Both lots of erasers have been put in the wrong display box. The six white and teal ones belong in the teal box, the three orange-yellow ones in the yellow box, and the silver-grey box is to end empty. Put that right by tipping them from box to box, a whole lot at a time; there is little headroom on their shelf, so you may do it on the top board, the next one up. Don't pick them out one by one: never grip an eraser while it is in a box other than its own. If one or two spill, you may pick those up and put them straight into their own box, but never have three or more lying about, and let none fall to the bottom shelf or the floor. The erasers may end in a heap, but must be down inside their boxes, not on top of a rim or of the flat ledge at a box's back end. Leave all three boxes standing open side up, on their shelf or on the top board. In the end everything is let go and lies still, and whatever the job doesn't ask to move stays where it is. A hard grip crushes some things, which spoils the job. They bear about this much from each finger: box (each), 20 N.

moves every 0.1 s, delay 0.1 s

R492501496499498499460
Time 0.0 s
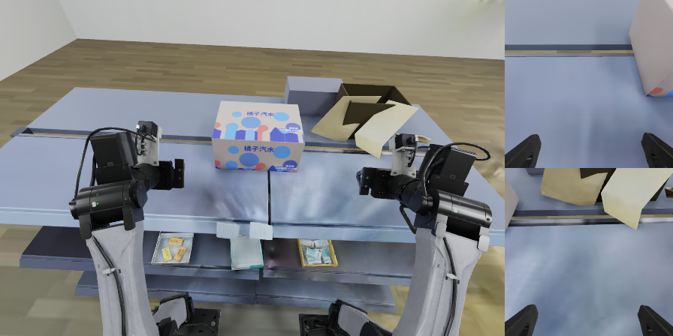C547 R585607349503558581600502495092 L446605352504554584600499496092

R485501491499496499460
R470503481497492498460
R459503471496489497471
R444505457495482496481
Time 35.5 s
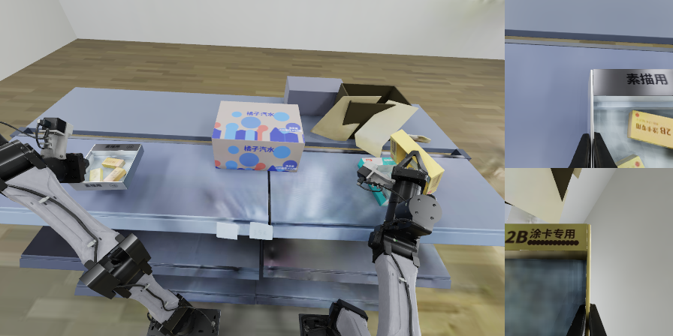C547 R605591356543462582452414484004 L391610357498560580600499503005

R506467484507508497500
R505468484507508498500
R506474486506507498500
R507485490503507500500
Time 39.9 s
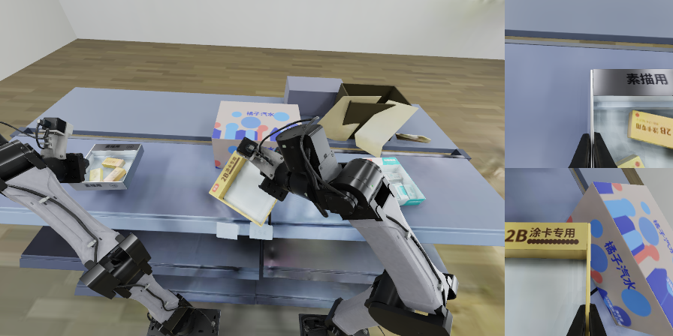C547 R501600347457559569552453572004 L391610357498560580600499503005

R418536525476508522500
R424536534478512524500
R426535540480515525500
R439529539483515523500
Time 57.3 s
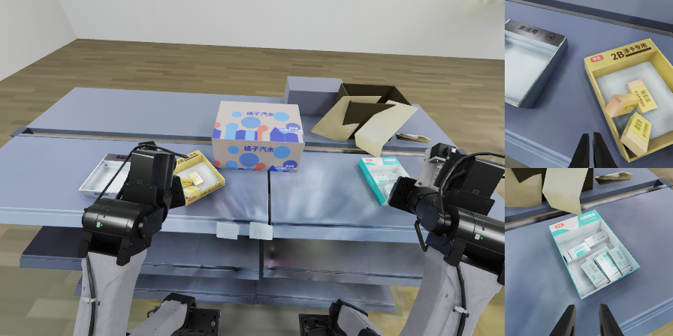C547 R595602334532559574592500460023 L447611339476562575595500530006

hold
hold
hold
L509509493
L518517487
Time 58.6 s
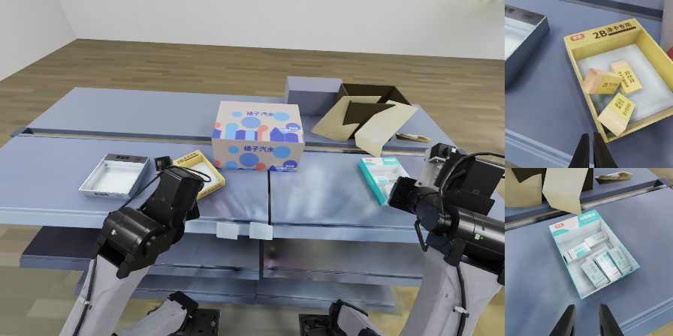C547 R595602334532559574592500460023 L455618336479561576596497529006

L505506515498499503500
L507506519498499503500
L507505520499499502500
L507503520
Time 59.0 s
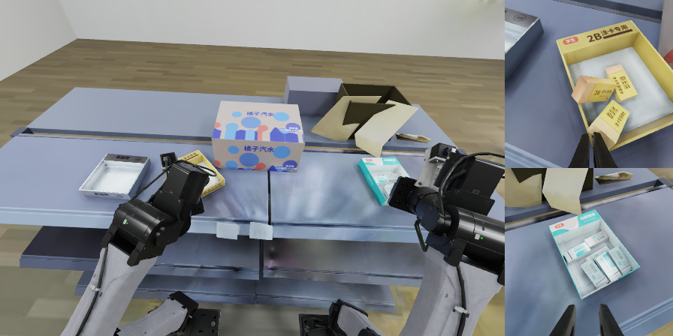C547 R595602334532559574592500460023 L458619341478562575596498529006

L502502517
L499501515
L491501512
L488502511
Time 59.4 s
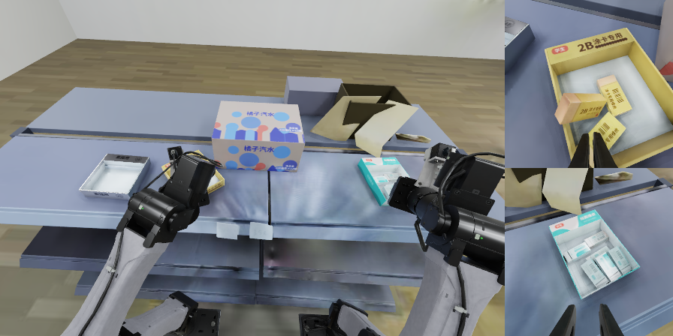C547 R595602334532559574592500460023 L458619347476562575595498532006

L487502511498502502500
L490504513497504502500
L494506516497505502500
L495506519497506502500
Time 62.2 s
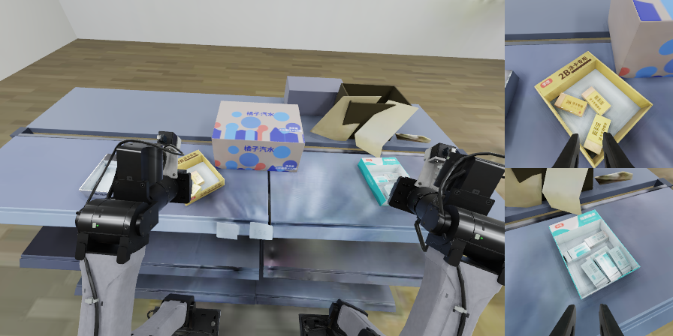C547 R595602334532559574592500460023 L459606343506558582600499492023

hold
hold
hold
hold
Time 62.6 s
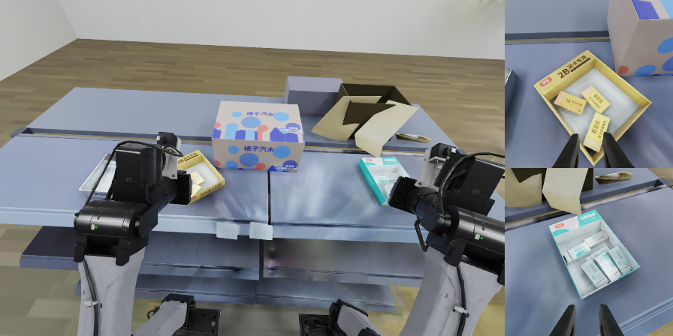C547 R595602334532559574592500460023 L459606343507557582600499492023

hold
hold
hold
hold
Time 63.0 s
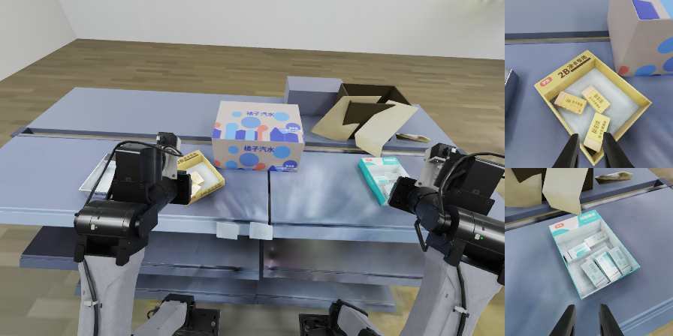C547 R595602334532559574592500460023 L458606343507557582600499492023

hold
hold
hold
hold
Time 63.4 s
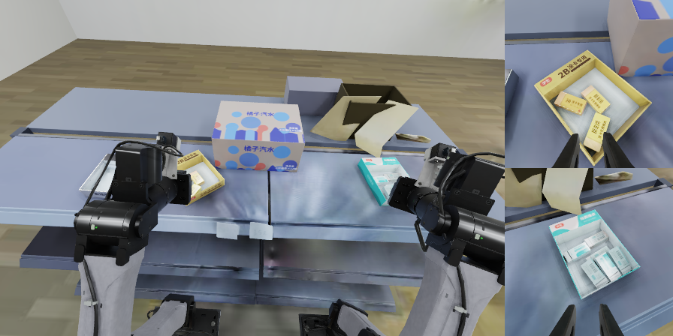C547 R595602334532559574592500460023 L458606343507557582600499492023

hold
hold
hold
hold
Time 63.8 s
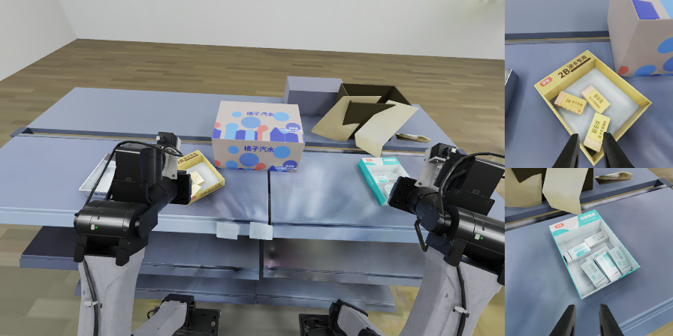C547 R595602334532559574592500460023 L458606343507557582600499492023

done
